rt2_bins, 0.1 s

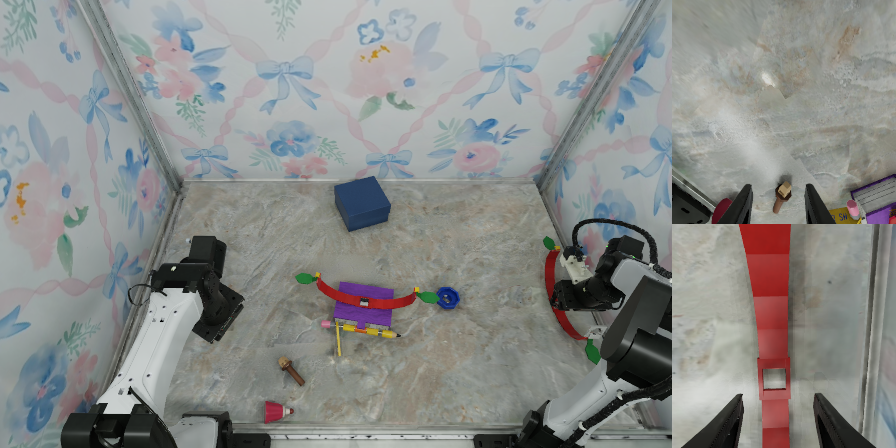R 314 -477 33, 27 -1 -96, -2 -100 0, 51. L 218 300 124, 16 -1 -99, 85 -51 14, 37. Camera -119 70 881, 62 0 -78, 0 -100 0

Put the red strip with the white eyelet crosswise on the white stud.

0 129 128 126 128 128 128 110 128 128 128 128 128 128 148
